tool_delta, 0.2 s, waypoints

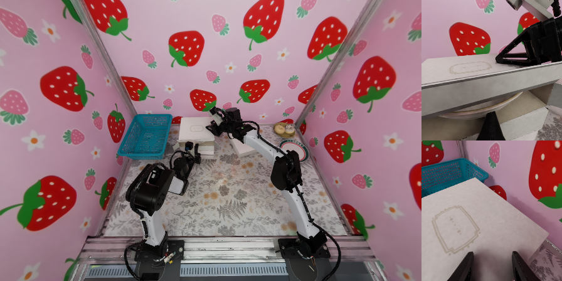R -6 610 618, -72 42 55, 60 -1 80, 45. L -78 648 499, 32 -4 95, 95 0 -32, 0. Camera 798, 0 77 64, 100 0 0

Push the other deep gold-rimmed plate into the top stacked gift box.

R491499501500497501501 L498493508501501501500
